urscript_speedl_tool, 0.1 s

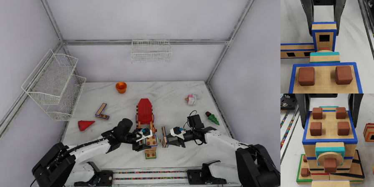R 158 764 299, -93 37 -7, -7 0 100, 31. L 50 756 291, 87 49 5, 6 0 -100, 63. Camera 878, 0 76 65, 100 0 0

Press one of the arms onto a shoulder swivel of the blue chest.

speedl(in_tool([0.005, -0.002, 0.032, 0.00, 0.00, 0.00]), a=5) # right
rq_move(255) # right
speedl(in_tool([0.000, 0.000, 0.000, 0.00, 0.00, 0.00]), a=5) # left
rq_move(195) # left
